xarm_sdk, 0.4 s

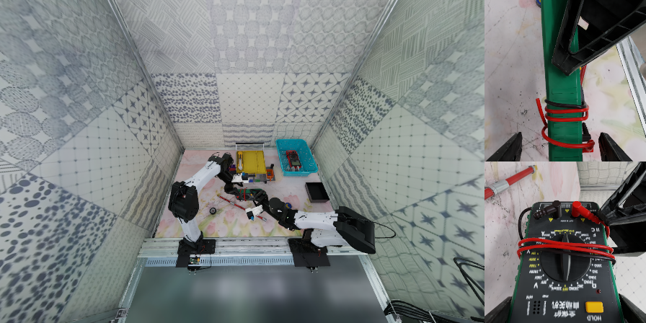R 234 -12 141, 71 64 -31, 23 20 95, 85. L 264 68 162, -27 -61 -75, -96 21 17, 69. Camera -113 57 887, 63 -1 -77, -1 -100 0
right.set_servo_cartesian([234.5, -12.0, 140.6, 107.8, -0.4, 132.1])
right.set_gripper_position(782)
left.set_servo_cartesian([264.1, 67.8, 161.9, 167.0, -39.9, -94.2])
left.set_gripper_position(637)

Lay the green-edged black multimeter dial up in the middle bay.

right.set_servo_cartesian([236.6, -11.1, 149.5, 105.7, -1.2, 131.1])
right.set_gripper_position(411)
left.set_servo_cartesian([263.7, 70.3, 160.9, 166.8, -39.8, -94.1])
left.set_gripper_position(640)
